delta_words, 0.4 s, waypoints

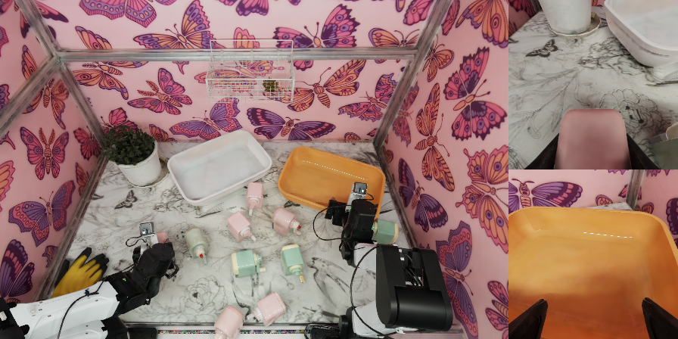R 295 785 507, 16 43 89, 98 4 -20, 93. L -296 809 381, -17 51 85, 98 2 18, 56. Camera 879, -1 77 64, 100 1 0

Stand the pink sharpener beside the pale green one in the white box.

R left 36 up 37 near 38 tipnear 9 ccw 4 L right 24 up 103 away 38 cw 4 close 41
